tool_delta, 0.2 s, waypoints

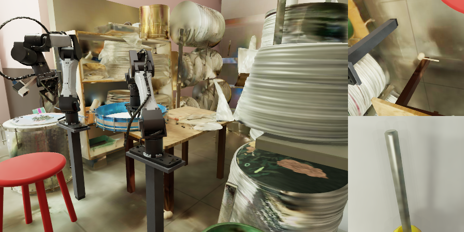R -216 291 1178, -7 99 10, 83 11 -54, 15. L -476 125 866, 42 88 -22, -52 43 74, 93. Camera 325, 0 22 98, 100 0 0

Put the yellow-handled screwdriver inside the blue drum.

R500500500500500500485 L500500500500500500501
